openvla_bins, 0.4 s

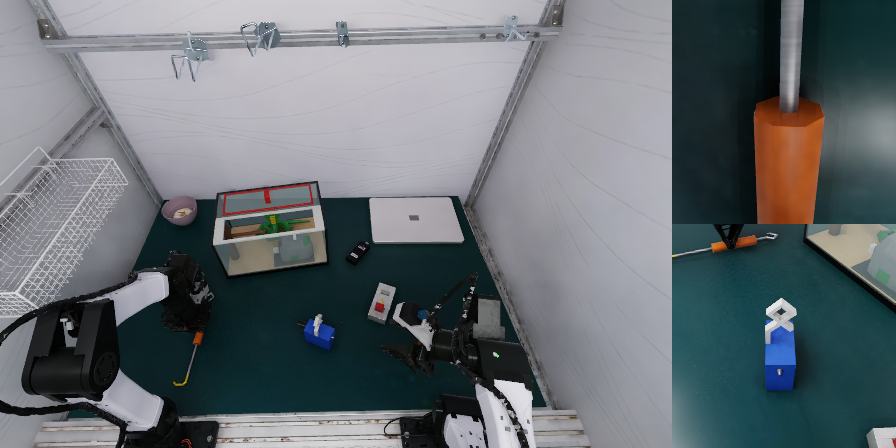R 113 230 664, -81 3 58, 40 -69 60, 55. L -371 286 879, 3 67 74, 100 -2 -2, 18. Camera 856, -2 -67 -74

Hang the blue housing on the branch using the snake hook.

128 128 128 128 128 128 151 132 95 90 135 128 135 0
